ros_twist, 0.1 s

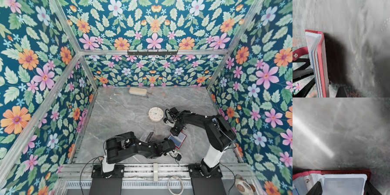R 257 -166 15, -1 -1 -100, 78 -63 0, 56. L 167 -106 24, 48 -54 -70, -54 45 -71, 0. Camera -110 62 911, 62 0 -78, 0 -100 0

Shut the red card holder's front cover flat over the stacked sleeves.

right_twist: {linear: {x: 0.002, y: 0.002, z: 0.011}, angular: {x: 0.00, y: 0.00, z: 0.00}}
right_gripper: {position: 0.070}
left_twist: {linear: {x: 0.013, y: -0.021, z: 0.024}, angular: {x: 0.02, y: 0.03, z: 0.00}}
left_gripper: {position: 0.000}
